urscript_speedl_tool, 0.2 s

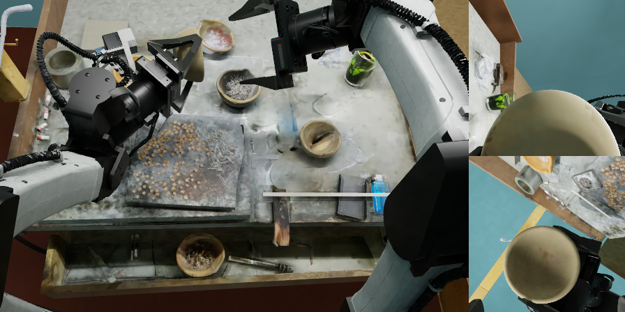R 37 447 414, -83 53 16, 20 56 -80, 93. L -42 475 417, 65 -3 76, 11 -99 -13, 84. Camera 703, 5 89 45, 100 -6 0

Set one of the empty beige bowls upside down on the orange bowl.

speedl(in_tool([0.072, 0.071, -0.001, -0.08, 0.39, -0.56]), a=5) # right
rq_move(0) # right
speedl(in_tool([0.075, -0.089, 0.040, 0.53, 0.13, 0.46]), a=5) # left
rq_move(55) # left
